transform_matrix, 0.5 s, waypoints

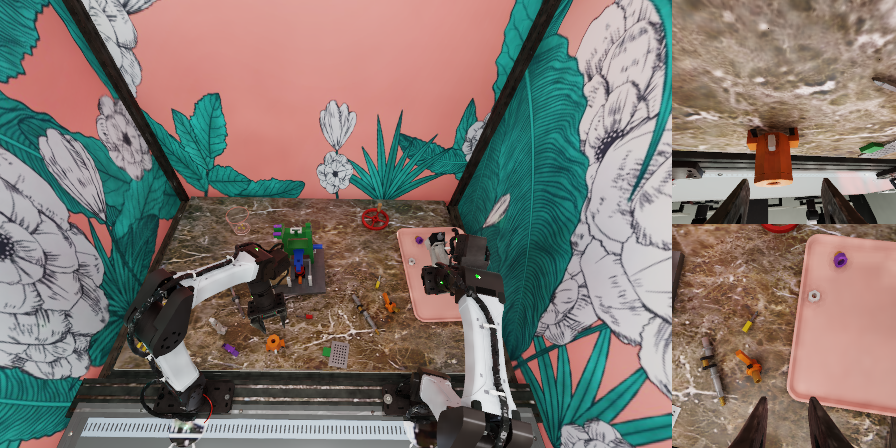R 264 -323 215, 54 12 -83, 18 -98 -3, 29. L 170 107 68, -42 -18 -89, 29 -96 6, 54. Camera -122 -60 910, 63 -1 -78, 1 -100 2
right matrix: 0.821 0.183 0.541 0.264 0.137 -0.983 0.125 -0.323 0.554 -0.028 -0.832 0.215; gripper: 0.029
left matrix: 0.860 0.287 -0.422 0.170 0.230 -0.956 -0.182 0.107 -0.456 0.059 -0.888 0.068; gripper: 0.054

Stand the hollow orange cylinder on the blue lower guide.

right matrix: 0.807 0.172 0.565 0.266 0.137 -0.985 0.103 -0.326 0.574 -0.006 -0.819 0.221; gripper: 0.030
left matrix: 0.830 0.293 -0.475 0.158 0.251 -0.956 -0.151 0.115 -0.499 0.006 -0.867 0.075
